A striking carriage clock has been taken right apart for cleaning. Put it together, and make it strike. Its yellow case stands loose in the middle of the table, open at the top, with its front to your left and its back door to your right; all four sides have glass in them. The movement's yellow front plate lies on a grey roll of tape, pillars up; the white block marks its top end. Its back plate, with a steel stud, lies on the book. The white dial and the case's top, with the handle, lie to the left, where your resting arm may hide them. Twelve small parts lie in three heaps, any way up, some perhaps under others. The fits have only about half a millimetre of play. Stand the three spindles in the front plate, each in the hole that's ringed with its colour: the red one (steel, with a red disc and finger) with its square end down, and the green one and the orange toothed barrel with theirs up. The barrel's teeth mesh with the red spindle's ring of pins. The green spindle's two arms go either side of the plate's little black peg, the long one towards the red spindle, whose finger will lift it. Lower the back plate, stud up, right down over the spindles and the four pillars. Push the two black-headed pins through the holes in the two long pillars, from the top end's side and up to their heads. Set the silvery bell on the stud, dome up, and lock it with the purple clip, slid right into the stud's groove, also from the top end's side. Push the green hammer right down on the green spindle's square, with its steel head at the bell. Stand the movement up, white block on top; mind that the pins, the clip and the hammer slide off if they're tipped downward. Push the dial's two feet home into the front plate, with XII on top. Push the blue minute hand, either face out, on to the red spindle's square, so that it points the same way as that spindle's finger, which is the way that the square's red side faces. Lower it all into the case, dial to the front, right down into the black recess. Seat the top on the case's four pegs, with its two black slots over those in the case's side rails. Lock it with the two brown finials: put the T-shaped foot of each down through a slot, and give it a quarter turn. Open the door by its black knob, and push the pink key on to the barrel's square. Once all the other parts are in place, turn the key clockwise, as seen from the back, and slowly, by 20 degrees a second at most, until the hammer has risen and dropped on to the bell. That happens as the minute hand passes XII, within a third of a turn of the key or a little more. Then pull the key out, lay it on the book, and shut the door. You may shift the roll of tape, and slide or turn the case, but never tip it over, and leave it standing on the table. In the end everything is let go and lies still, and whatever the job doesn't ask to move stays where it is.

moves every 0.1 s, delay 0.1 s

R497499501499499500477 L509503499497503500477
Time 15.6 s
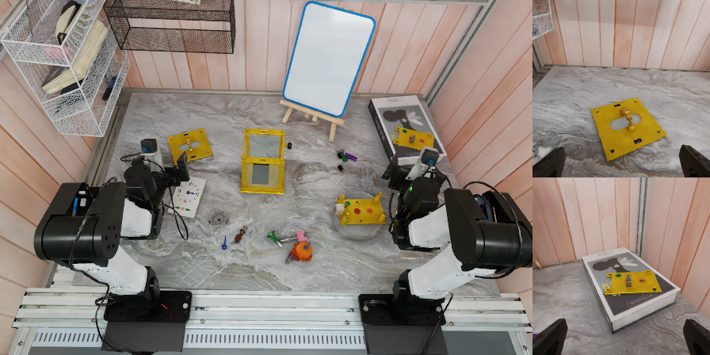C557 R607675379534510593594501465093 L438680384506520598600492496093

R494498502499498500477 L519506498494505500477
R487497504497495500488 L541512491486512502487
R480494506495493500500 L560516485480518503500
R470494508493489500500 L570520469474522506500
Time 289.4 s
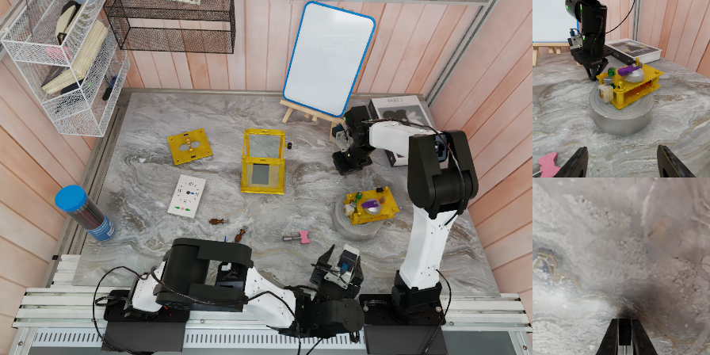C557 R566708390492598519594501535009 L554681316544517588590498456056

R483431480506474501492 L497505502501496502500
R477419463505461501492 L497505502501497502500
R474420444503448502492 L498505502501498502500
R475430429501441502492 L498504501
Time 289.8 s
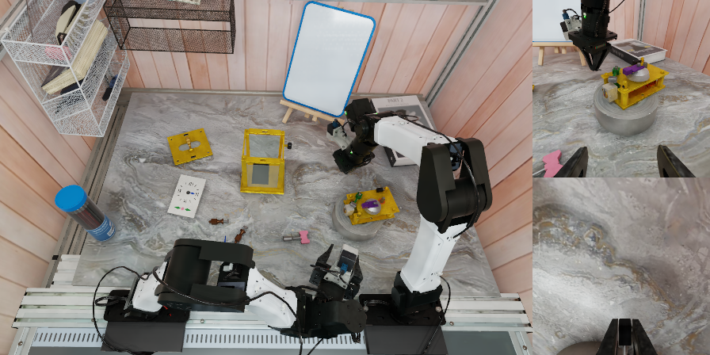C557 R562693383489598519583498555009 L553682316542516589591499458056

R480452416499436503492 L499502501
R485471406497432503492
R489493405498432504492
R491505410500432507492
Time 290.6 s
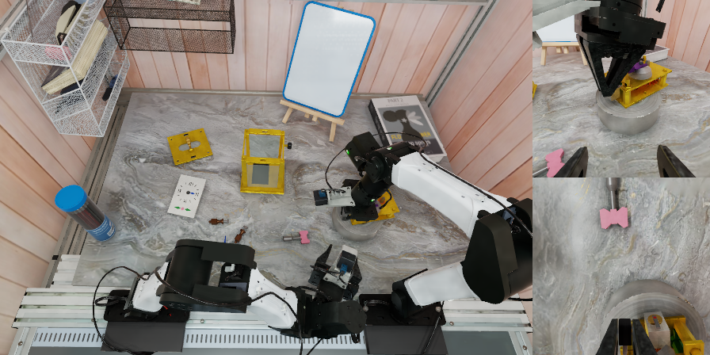C557 R556686339478597496492502600009 L553683316541516590591500459056

R502496501503494506492
R502494503503496506492
R499491502503497506492
R498490501502497506492
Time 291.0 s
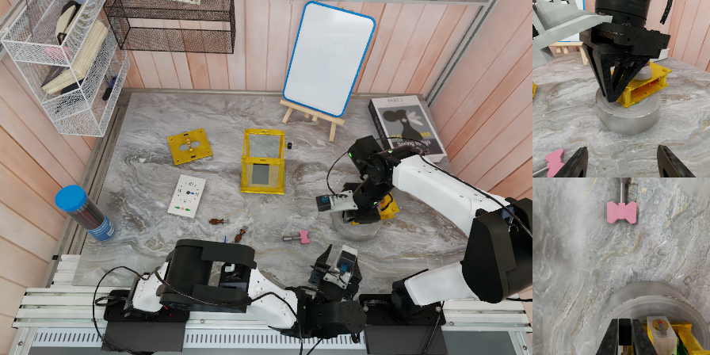C557 R557689339477597495486502599009 L553683316541516590591500459056

R498490501502498505492
R498489501502499504492
R498489501502499504492
R498489501502499504492
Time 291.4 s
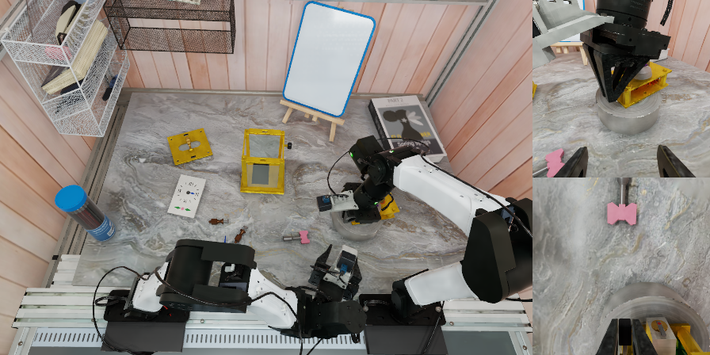C557 R557689339476597495485501599009 L553683316541516590591500459056

R498490501502499503492
R498492500
R497494499
R497496500
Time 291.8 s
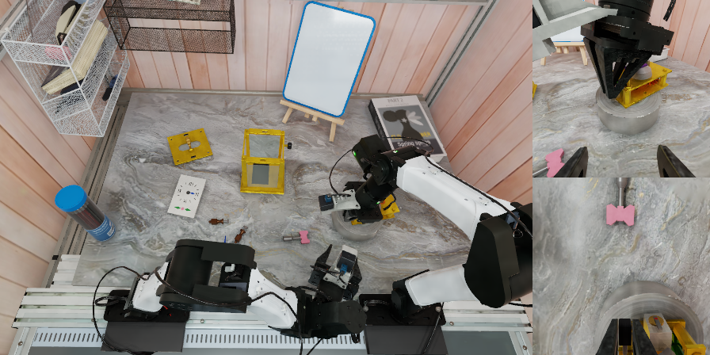C557 R558687339474596496484499599009 L553683316541516590591500459056

R497496501
R498498501
hold
hold
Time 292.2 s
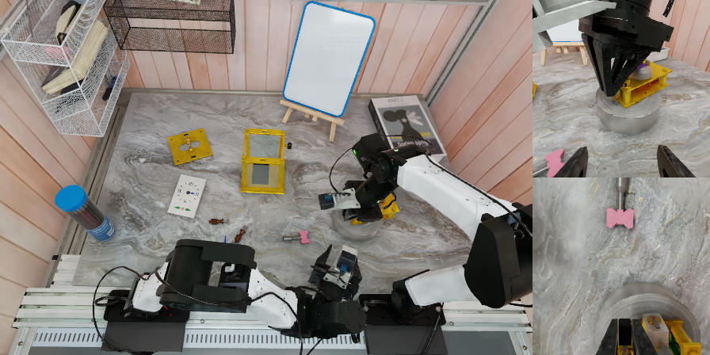C557 R557686339473596497484499599009 L553683316541516590591500459056

hold
R501500501499499502492
R502499501499498504492
R501499501499498504492
R501500500499499503492
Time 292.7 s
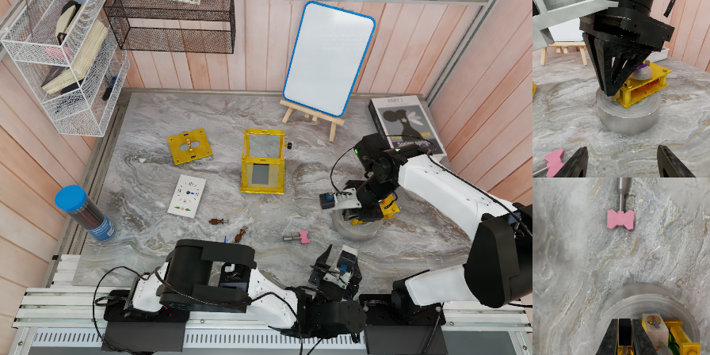C557 R557686339471596496483499599009 L553683316541516590591500459056

hold
hold
hold
hold
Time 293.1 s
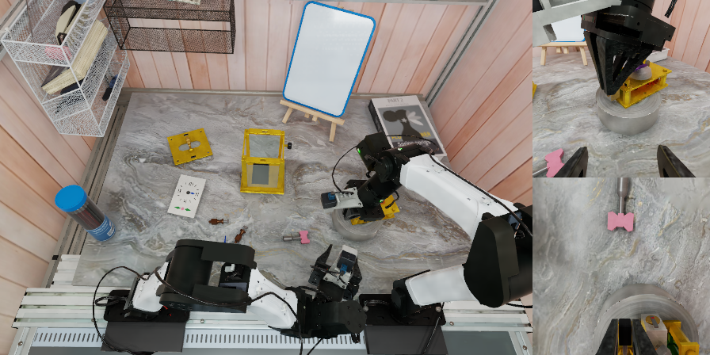C557 R557685340469595496482499598009 L553683316541516590591500459056

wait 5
R500502500
R501502500
R501502500
R503502500
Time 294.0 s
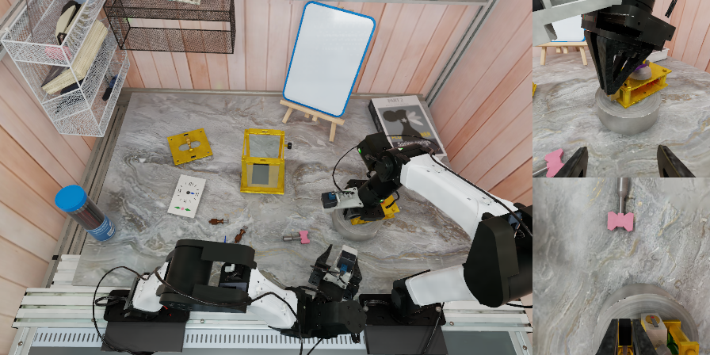C557 R557685340469595496482499598009 L553683316541516590591500459056

R503502500
R504502500
R504502500
R503502499
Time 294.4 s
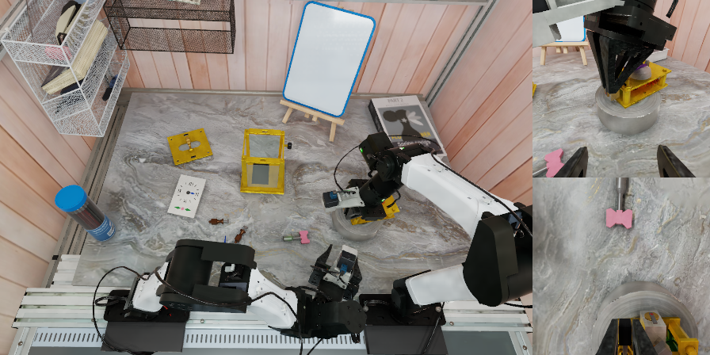C557 R558686340469595496483499598009 L553683316541516590591500459056

R503502499
R503502499
R503502499
R503502499
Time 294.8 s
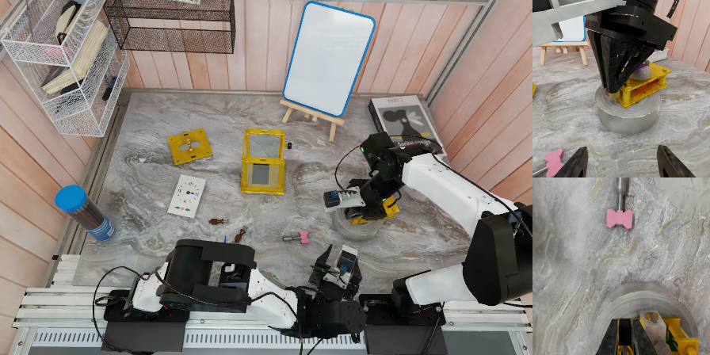C557 R558686340468595495482499598009 L553683316541516590591500459056

R502502499
R502502499
R502502499
R502502499
R502502499
R502501500
R502501500
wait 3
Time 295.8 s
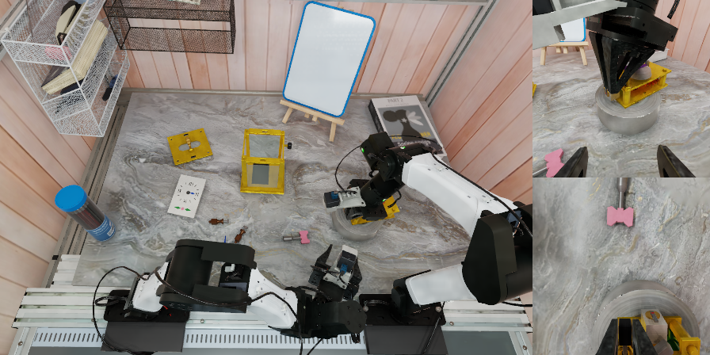C557 R559686340469595495482499598009 L553683316541516590591500459056

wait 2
R501500500
R503500500
R504500501
R505500501
R505500502
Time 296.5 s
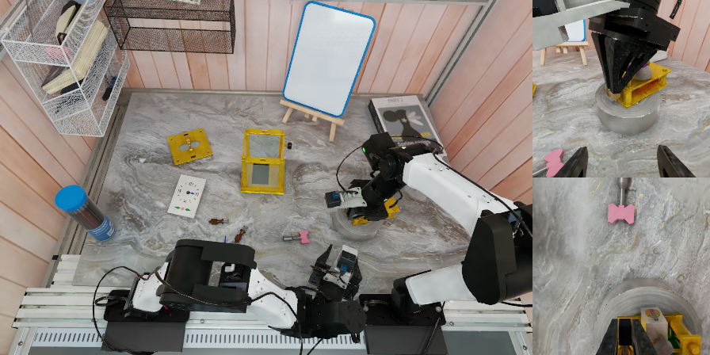C557 R560686340469595494483500599009 L553683316541516590591500459056

R503499503
R502499503
R500499502
R499499502
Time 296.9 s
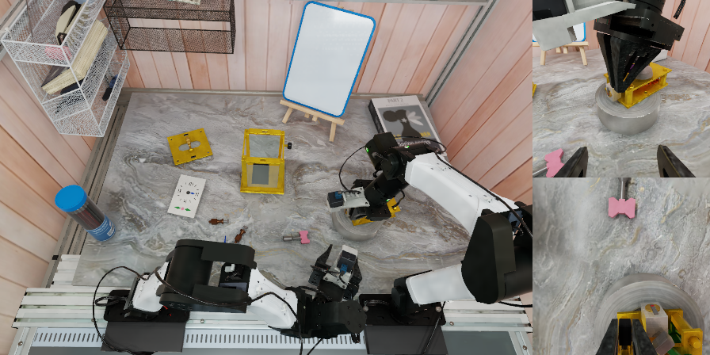C557 R562686340470595494483500599009 L553683316541516590591500459056

R498499502
R498499502
R498499502
R498499502
R498499502
R498499502
R498499502
R498499502
R498499502
R498499502
R499499502
R499499502500500501514
R499499502
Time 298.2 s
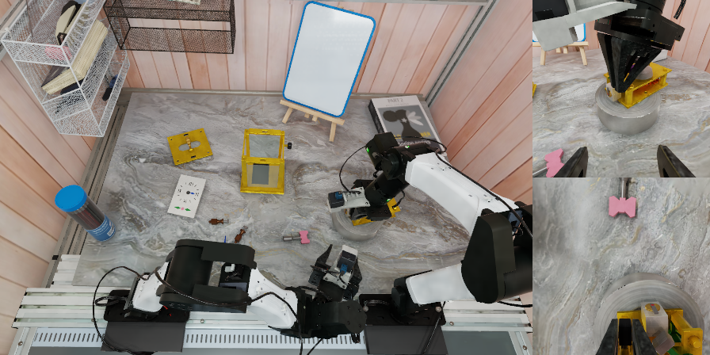C557 R562686340470595494483500598010 L553683316541516590591500459056

R498499501
R499498500500500500489
R499498500500500500488
R500498499500500500494
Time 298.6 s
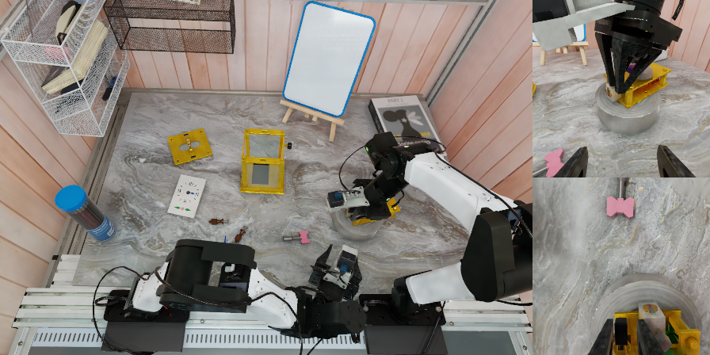C557 R562686340469595495482500598014 L553683316541516590591500459056

hold
hold
hold
R500499500500501500522
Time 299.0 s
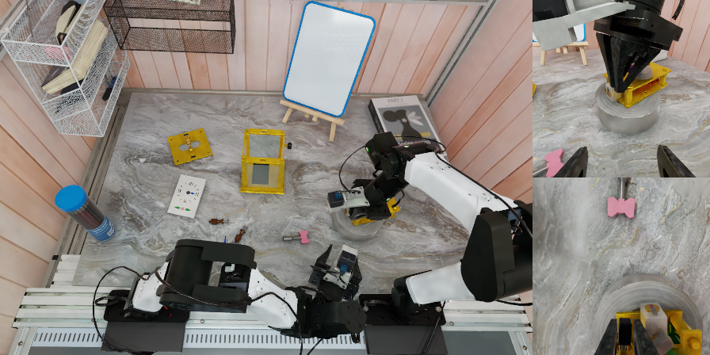C557 R562686340469595494482500598011 L553683316541516590591500459056

R500499500500501500522
R500499500500500500511
hold
hold
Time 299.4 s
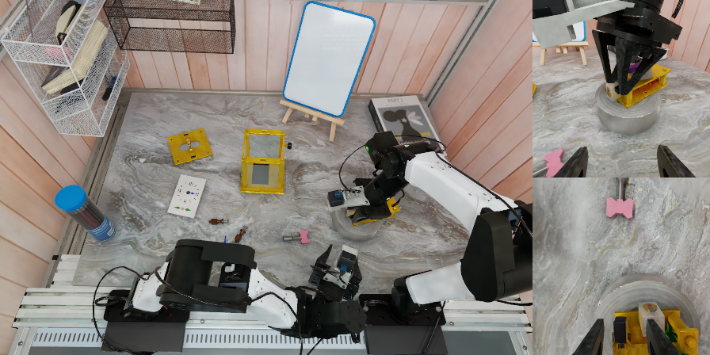C557 R561686341469595495482500598032 L553683316541516590591500459056

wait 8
R501497499
R503493499
R506482500
R509472502
R515461501 L499502505497504500478
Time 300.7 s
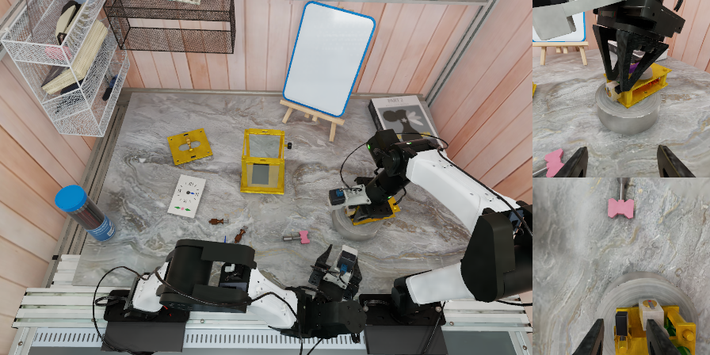C557 R562683341469595495483500599032 L553683316541516590591500459056

R520455497 L499503510494508501478
R540459492 L499506523490520501487
R558466489497497499500 L501502536487529499500
R555478486496496499500 L504497540489537495500
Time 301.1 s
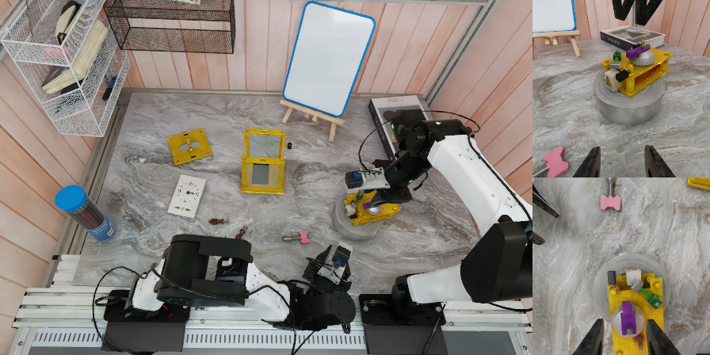C557 R571669344469595500487496599032 L550688321548525584587502450036

R540486485495493499500 L512494534492542491500
R518495486495491499500 L518492520498544488500
R508501490495492499500 L520488511502544487500
R503504493496494499500 L520486506507540486500
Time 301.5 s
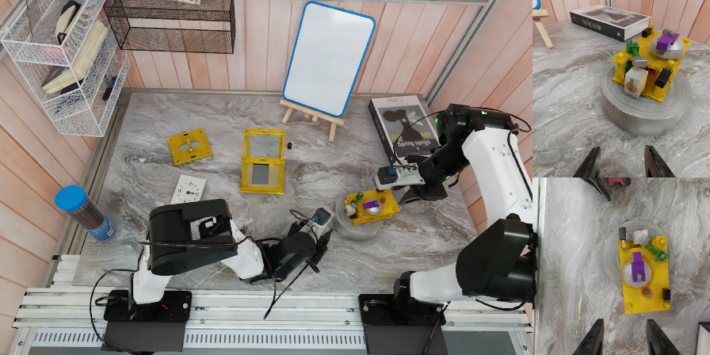C557 R583663342469595499486496599032 L547693338570533563568494427036

R503504495496496498500 L517491504509537488500
R504504497497498498500 L513493502511533489500
R504504497497498498500 L510491502512531489500
R503503498498499498500 L515486501512526488500
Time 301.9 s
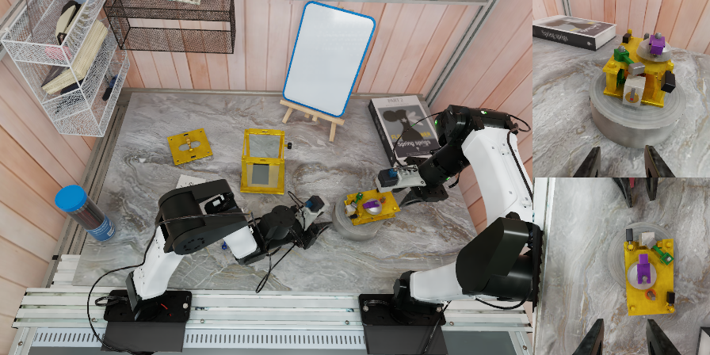C557 R584664341469595496482498598032 L548696344589525538541493409036

R503502498 L521483500512522488500
R502501499 L522482497510516490500
L519485496507511493500
L512488497505507495500
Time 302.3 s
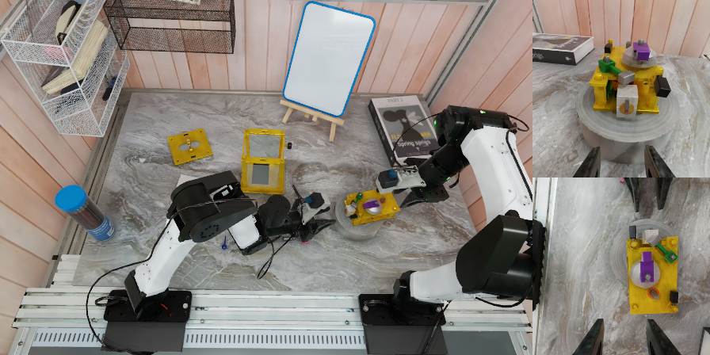C557 R584664341470595495482499598032 L552695345595517526527496404036

L507491498503504496500
L505494499502503497500
L504494499502502497500
L504494500502502497500
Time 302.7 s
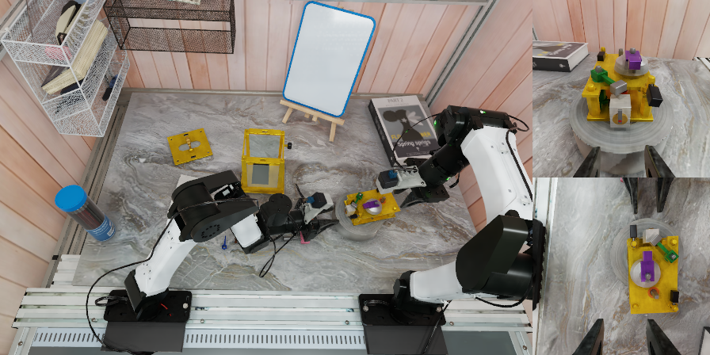C557 R584664340470595495482500598032 L553693345596515523524497403036

L504494500502502497500
L503495500502502497500
L502495500
L501497501
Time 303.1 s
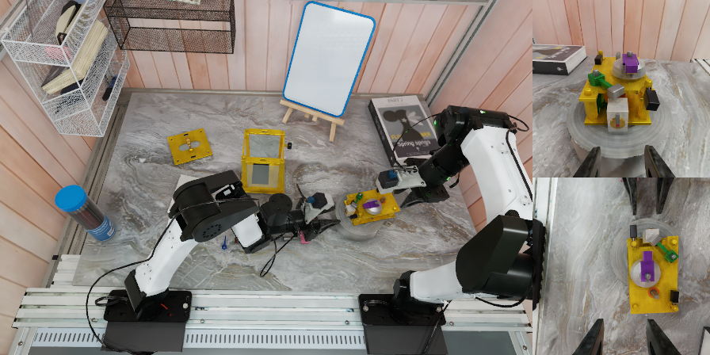C557 R584664340470595495482500598032 L554693344597513522522498403036

L500498501
hold
hold
hold
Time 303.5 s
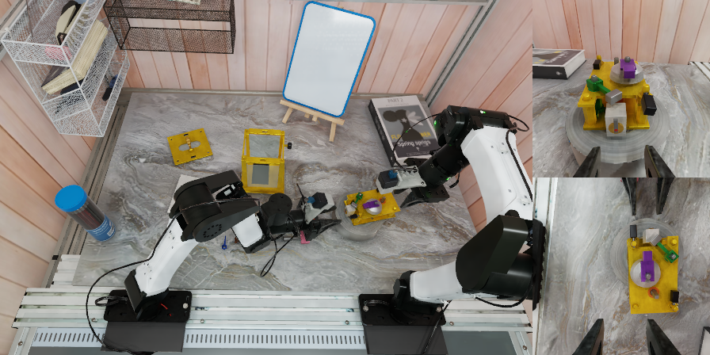C557 R584664340470595495482500598032 L555692344597511521522499402036

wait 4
L502501501
L504501502
L511501505
L516500507500499501500
L519502507
L519505506499499503500
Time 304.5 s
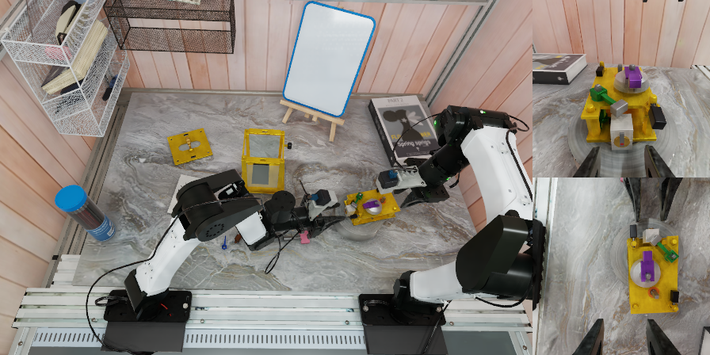C557 R584664340470595495482500598032 L558690347597509521522500402036

L515509504499499504500
L513511501498499504500
L510510498498499504500
L508509497498500504500
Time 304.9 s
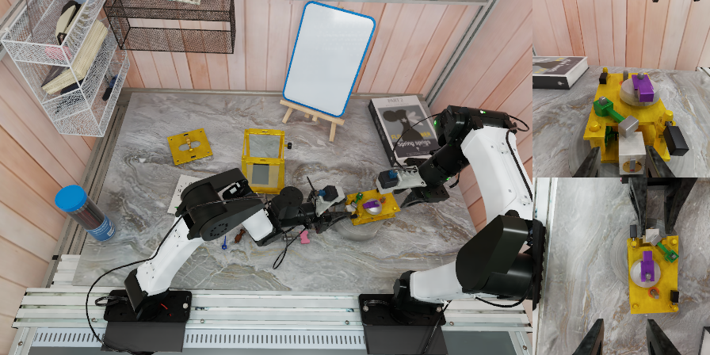C557 R584664340470595495482500598032 L562690349597509522522500402036

L506506497499499503500
L505506497
L504505497499499502487
L503505497499500502487
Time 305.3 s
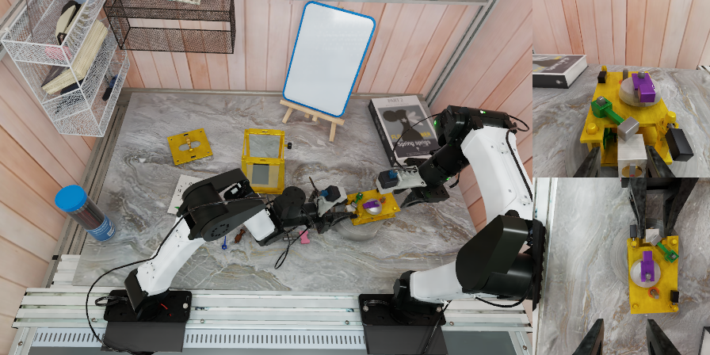C557 R584664340470595495482500598032 L563691349597511522522500402030

L503504497499500502493
L503504498
L502504498
L502504499
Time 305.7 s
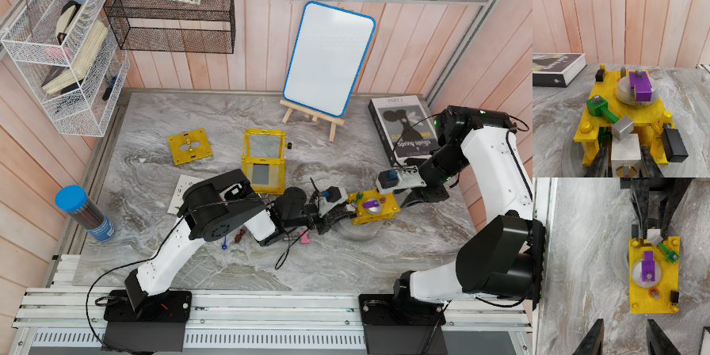C557 R584664340470595495482500598032 L564692349597512521522500402024

L501502499499499501494
L501501499500500500494
hold
hold
